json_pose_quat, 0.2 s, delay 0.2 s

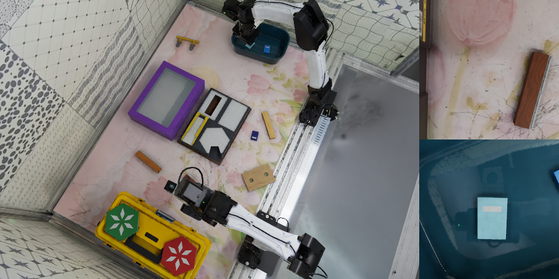R 380 -425 73, -3 -22 -97, -97 23 -2, 43. L 270 297 165, 41 0 -91, 1 -100 0, 46. Camera 158 376 1189, 14 -28 -95, -89 -45 0
{"right": {"position": [0.380, -0.425, 0.073], "rotation": [0.080, 0.615, -0.781, 0.078], "gripper": 0.043}, "left": {"position": [0.270, 0.297, 0.165], "rotation": [0.001, 0.978, 0.003, 0.209], "gripper": 0.046}}

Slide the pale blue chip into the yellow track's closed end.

{"right": {"position": [0.377, -0.433, 0.070], "rotation": [0.098, 0.612, -0.781, 0.079], "gripper": 0.042}}
